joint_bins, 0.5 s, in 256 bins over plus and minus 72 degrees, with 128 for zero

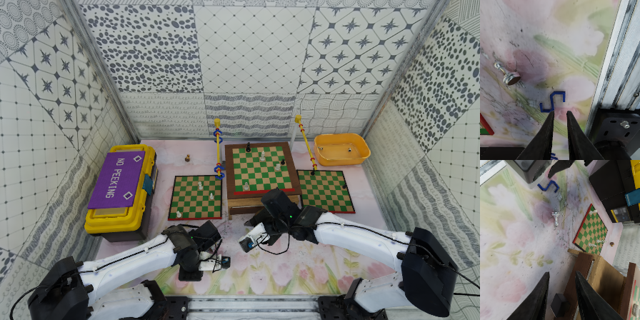R joints 50 83 52 -21 -13 -78, 215 6 128, 20 60 -78, 68 48 55, 35. L joints -50 66 35 -57 -3 41, 109 185 56, 2 -2 -100, -100 1 -2, 17. Camera -99 49 879, 63 -1 -78, 0 -100 1

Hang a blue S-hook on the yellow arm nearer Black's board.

128 128 128 128 128 128 109 128 134 120 138 128 129 51
